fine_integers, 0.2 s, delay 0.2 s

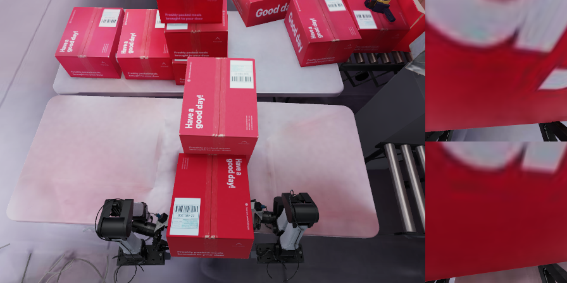R 168 -145 40, 16 97 -18, 94 -20 -26, 94. L 68 149 86, -27 -95 -18, -85 14 52, 94. Camera -17 0 1248, 42 -1 -91, -1 -100 1
16839,-14451,4006,-15841,-10161,-10460,9413,6802,14939,8597,14225,-10721,5421,9417

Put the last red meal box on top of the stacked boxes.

17733,-13992,5019,-15804,-10243,-10931,9433,8249,14457,11164,14536,-9121,5221,9458
